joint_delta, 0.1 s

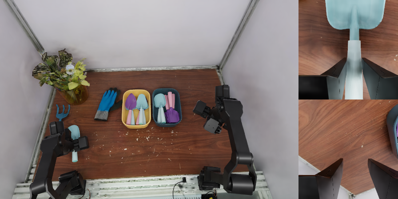R joints -7 75 69 -67 0 -156, 274 -338 178, 30 -3 -95, 49 86 13, 35. L joints 16 59 31 -48 2 1, 181 352 51, 24 4 -97, 25 -97 2, 17. Camera -111 -21 967, 53 -3 -84, -3 -100 1

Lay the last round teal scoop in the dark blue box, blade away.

R500500500500500500499 L334522575457502349483
